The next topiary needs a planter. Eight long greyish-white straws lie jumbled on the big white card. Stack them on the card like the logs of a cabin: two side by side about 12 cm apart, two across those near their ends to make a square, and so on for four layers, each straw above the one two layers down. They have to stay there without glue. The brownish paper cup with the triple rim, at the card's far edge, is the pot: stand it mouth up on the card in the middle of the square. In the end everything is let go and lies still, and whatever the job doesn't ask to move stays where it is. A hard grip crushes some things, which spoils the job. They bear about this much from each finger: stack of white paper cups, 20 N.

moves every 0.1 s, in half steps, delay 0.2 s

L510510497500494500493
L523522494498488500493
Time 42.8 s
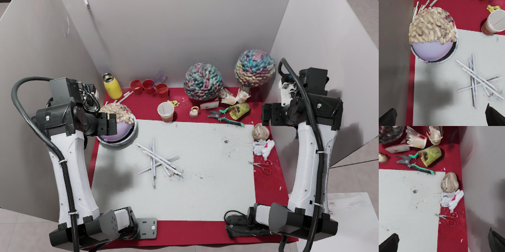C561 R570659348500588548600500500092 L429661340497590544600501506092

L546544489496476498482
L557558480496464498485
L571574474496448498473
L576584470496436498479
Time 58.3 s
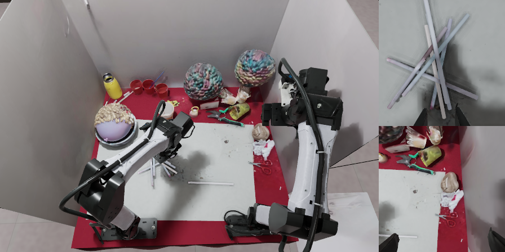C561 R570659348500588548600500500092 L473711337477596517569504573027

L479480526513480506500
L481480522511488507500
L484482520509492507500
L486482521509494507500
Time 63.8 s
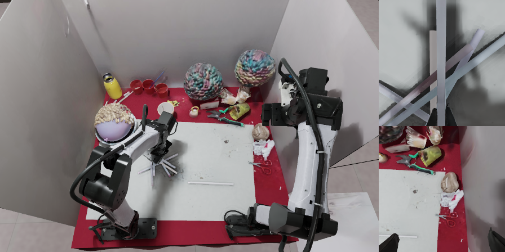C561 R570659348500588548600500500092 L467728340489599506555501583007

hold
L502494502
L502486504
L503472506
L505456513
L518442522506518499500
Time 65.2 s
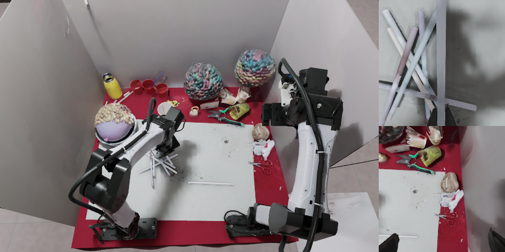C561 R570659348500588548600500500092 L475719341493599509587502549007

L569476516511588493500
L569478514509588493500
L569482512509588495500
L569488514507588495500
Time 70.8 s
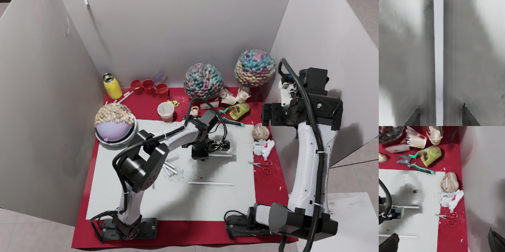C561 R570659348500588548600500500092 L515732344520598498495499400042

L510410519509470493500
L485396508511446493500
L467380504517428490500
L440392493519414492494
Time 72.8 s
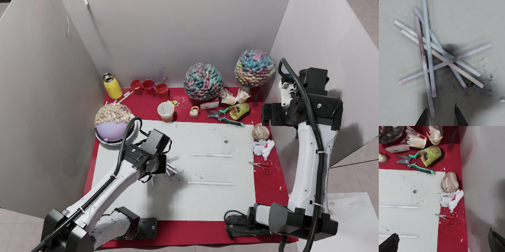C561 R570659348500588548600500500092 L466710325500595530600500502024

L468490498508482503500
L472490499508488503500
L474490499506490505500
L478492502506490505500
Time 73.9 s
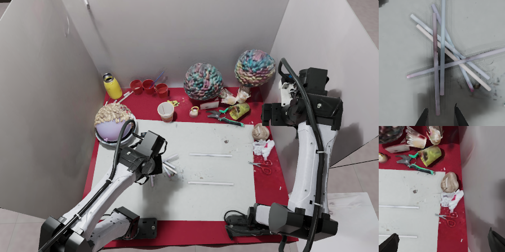C561 R570659348500588548600500500092 L463710324498595531599499511024

L488494503504494502500
L492498501
L496500500
hold
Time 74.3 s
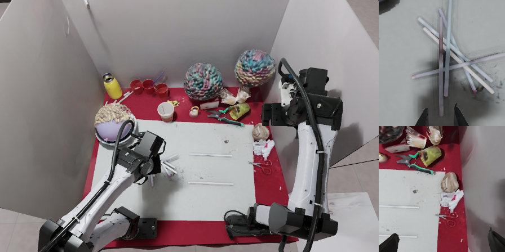C561 R570659348500588548600500500092 L461709324495594533599500514024

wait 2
L502510484494500499500
L504522468488500499500
L510546447478500496500
L519560434471500493500
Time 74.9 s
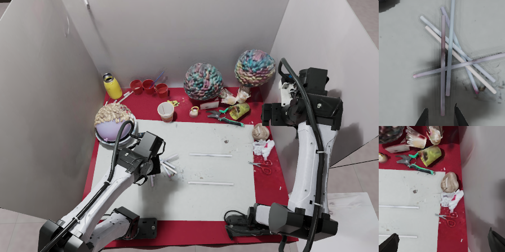C561 R570659348500588548600500500092 L460710323494595531599501515024

L522564444471500491500
L520562462473500489500
L518552482483500490500
L517542492489502491500
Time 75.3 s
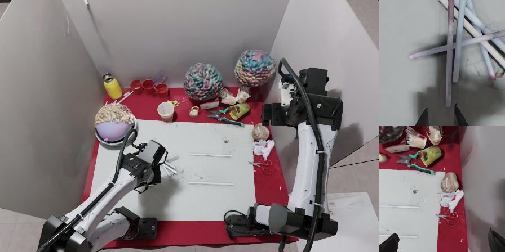C561 R570659348500588548600500500092 L460719314494598518599503516024

L512528497495502493500
L510522497494502495500
L510516499496502496500
L510514499496502496500
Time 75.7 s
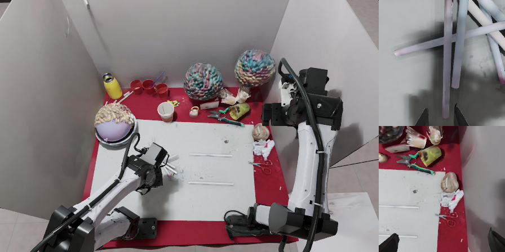C561 R570659348500588548600500500092 L461726313496599514599502515024

L510512499496502496500
L508510499496502496500
L508508499496502496500
L510506499496502496500
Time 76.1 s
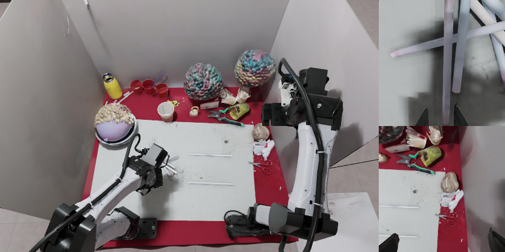C561 R570659348500588548600500500092 L461727313496599514599502515024

L510504501496502496500
L510504501496502496500
L510504501497502494500
L510502501499502494500
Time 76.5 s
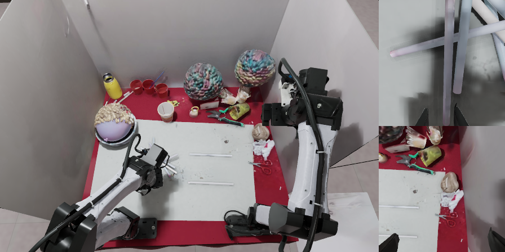C561 R570659348500588548600500500092 L461728313495599513599503515024

L510502501499502494500
L510502501498502496500
L510502501498502496500
L510502501498502496500
L510502501498502496500
L510502501498502496500
L510502501
L508502501
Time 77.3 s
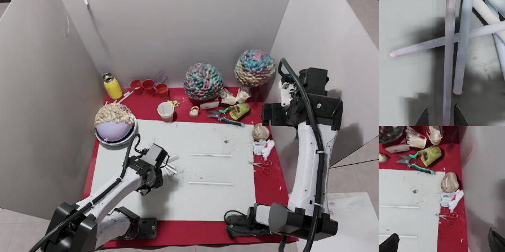C561 R570659348500588548600500500092 L461728313496599513599502516024

L506500501
L504500500
L504500500
hold
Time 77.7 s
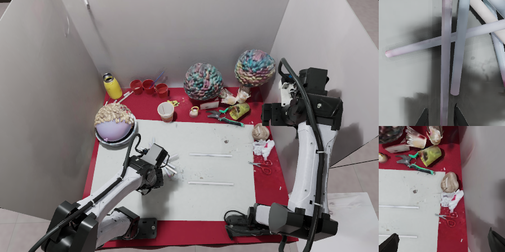C561 R570659348500588548600500500092 L462728313497599512599501516024

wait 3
L502500500500502498482
L502500502500502498482
L502500500500502500494
hold
hold
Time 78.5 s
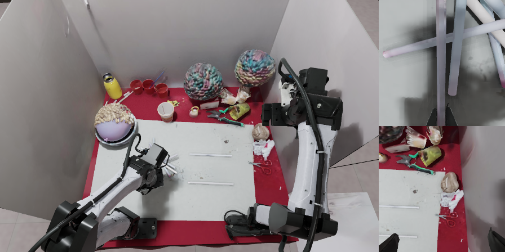C561 R570659348500588548600500500092 L463728313498599512599500516007

hold
L500492502
L502486504
L501470508
L505454513
L532432518504502496500
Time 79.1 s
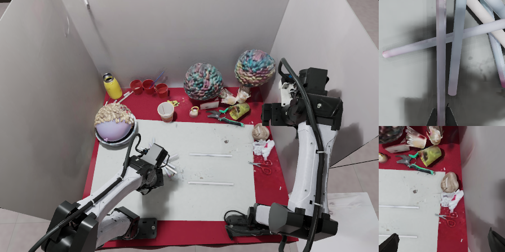C561 R570659348500588548600500500092 L462728312497599512599501516007

L557418516508504497500
L598432509510506497500
L625454500510504497500
L638478493508500499500
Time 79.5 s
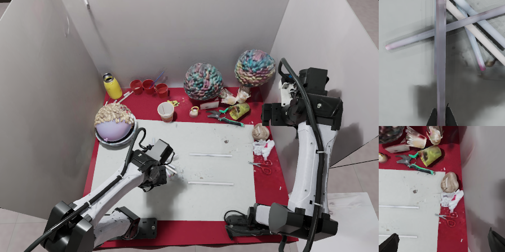C561 R570659348500588548600500500092 L468719312498599511600501510007

L639486495510494499500
L645490502512492499500
L650492507512494497500
L652494509512496497500
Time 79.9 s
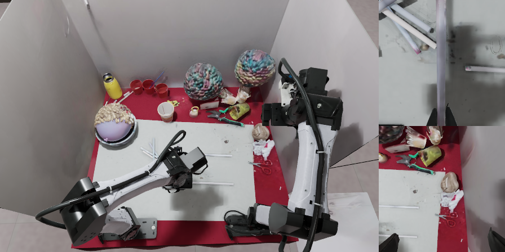C561 R570659348500588548600500500092 L492717309498599512600502500007

L652494509512498497500
L646504508515500496500
L636514505512500497500
L600528507512500499500
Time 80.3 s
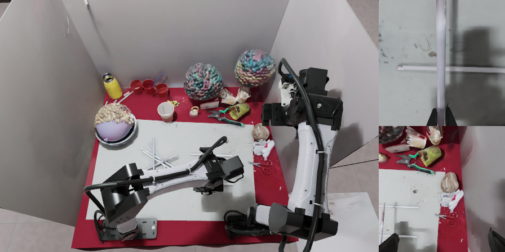C561 R570659348500588548600500500092 L518719308499599514600502497007

L573536510510500499500
L539532512510498499500
L525524513508498497500
L513514511508498497500
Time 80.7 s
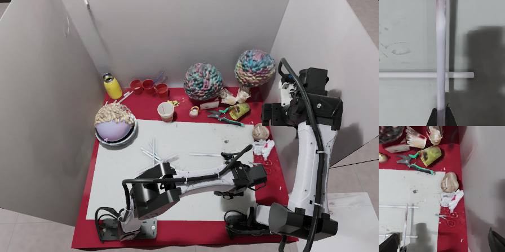C561 R570659348500588548600500500092 L532725307499599516600502494007

L505514511506498501500
L495518508506498505500
L493520505506498505500
L493516505506498505500
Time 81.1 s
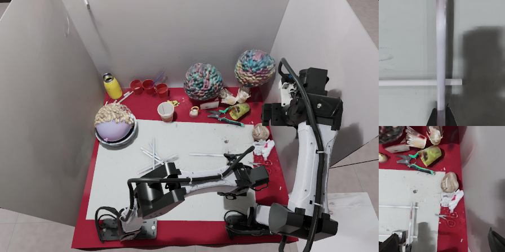C561 R570659348500588548600500500092 L536728308502598518600499494007

L491512505506498505500
L493510505506498505500
L491510507506498505500
L493508507504498504500
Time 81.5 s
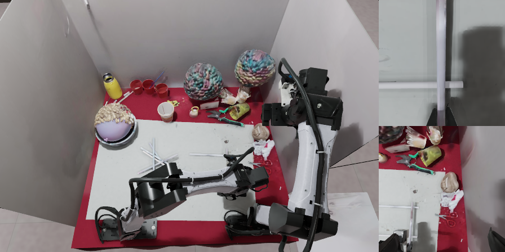C561 R570659348500588548600500500092 L536729308502598518600499494007

L493508505504498504500
L493508505504498504500
L493508505504498504500
L493508505504498504500
L493508505504498504500
L493506505
L495502506
L496500504
L496502502
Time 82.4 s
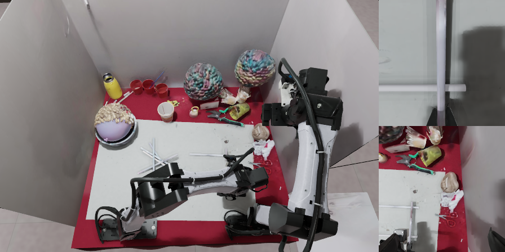C561 R570659348500588548600500500092 L536730308501598519600500495007

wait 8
L500504500
L500508500
L502512500
L502512500
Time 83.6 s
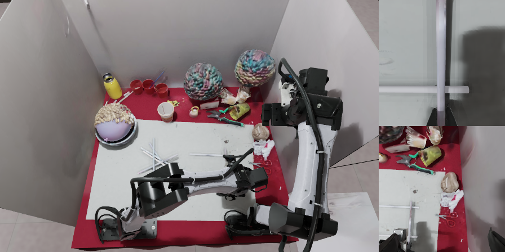C561 R570659348500588548600500500092 L535730308500598520600501495007

L502508500500500500536
L502504500500500500536
L502502500500500500518
hold
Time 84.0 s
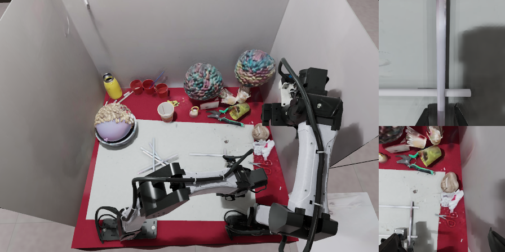C561 R570659348500588548600500500092 L535732308500598520600501495033

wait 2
L504494500
L506488501
L510476503
L515464506
L519436508
L517416508503500494500
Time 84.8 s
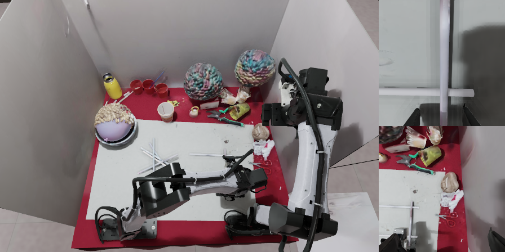C561 R570659348500588548600500500092 L535731308498598520600503495042

L480398520507496491500
L444384532509494489500
L403390543511494487492
L375414555511492489492
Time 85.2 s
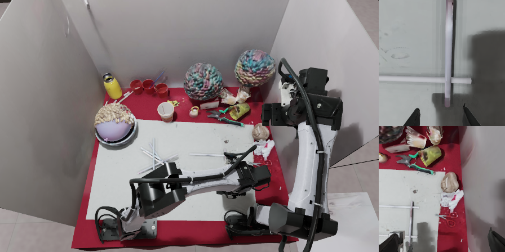C561 R570659348500588548600500500092 L533723308495598520600506496042

L359452555511496495491
L359472553510498499495
L363480553510500499493
L365480553510502497495
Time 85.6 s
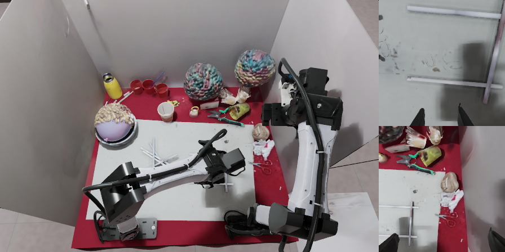C561 R570659348500588548600500500092 L511712316497597523600502504031

L365482553510504497500
L365484551510506499500
L376486547510508499500
L385488541508510501500
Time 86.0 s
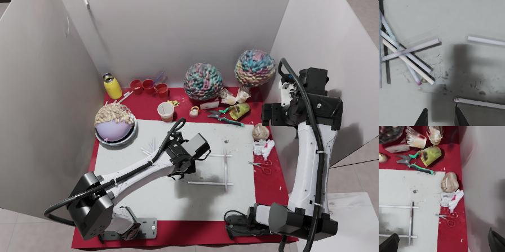C561 R570659348500588548600500500092 L487711325495596527599501512026

L412488528506512499500
L437490521504514498500
L462490514502516496500
L473490511502514496500
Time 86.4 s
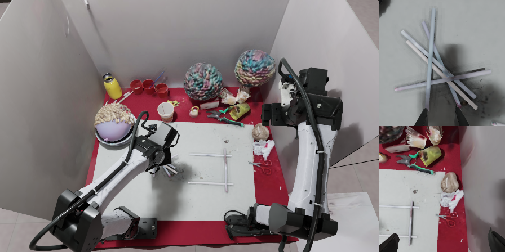C561 R570659348500588548600500500092 L468711332493595531599503516026

L483490506505512494500
L489490505505510494500
L496488504503508492500
L498488504503508492500
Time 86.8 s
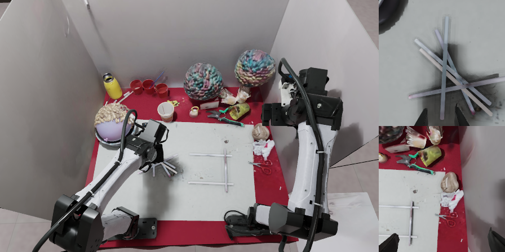C561 R570659348500588548600500500092 L462711334492595531599504513026

L500488504503506492500
L502488502505506492500
L504488502505506492500
L504488500505506494500
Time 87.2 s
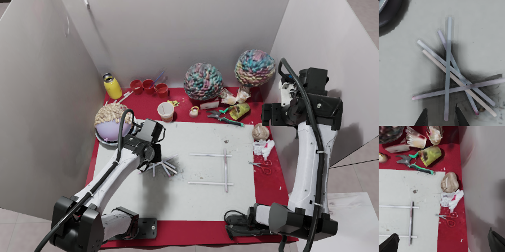C561 R570659348500588548600500500092 L460711335493595531599503512026

L504488500505504494500
L504488500505504494500
L504488500505504494500
L504488500505504494500
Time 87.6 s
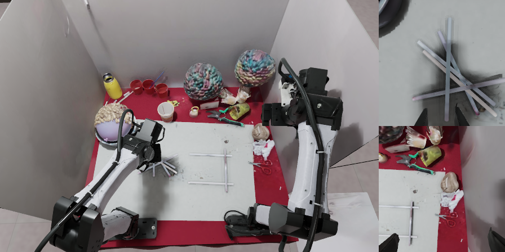C561 R570659348500588548600500500092 L460711335493595531599503512026

L504488500505504494500
L504488500505504494500
L504490502503504494500
L504496500
L504498500
L504498500
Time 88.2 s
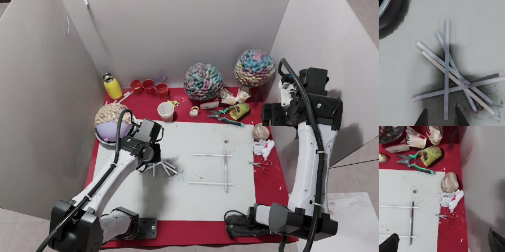C561 R570659348500588548600500500092 L460710335495594533599502511026

hold
hold
hold
hold
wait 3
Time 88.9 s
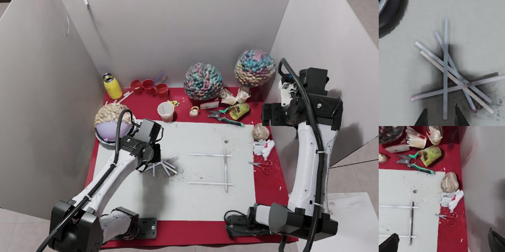C561 R570659348500588548600500500092 L461710335496595532600501510026

L504508484494500499500
L508520469486500498500
L512544443474500497500
L516562425464498496500
L515568435464498496500
L513568453468496496500
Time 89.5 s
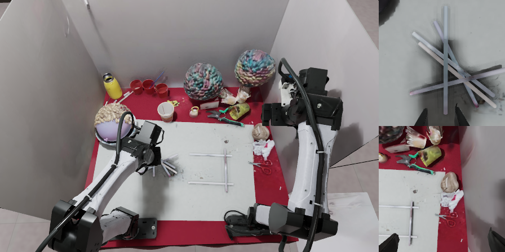C561 R570659348500588548600500500092 L461713330497596526600501509026

L507558471476496497500
L506546485486496498500
L505534491492496499500
L501528492494496501500
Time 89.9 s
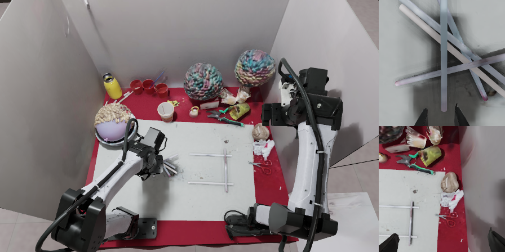C561 R570659348500588548600500500092 L463723324499599513600500508026

L499524492494496501500
L499520492494496501500
L499518492494496501500
L501516492494498501500
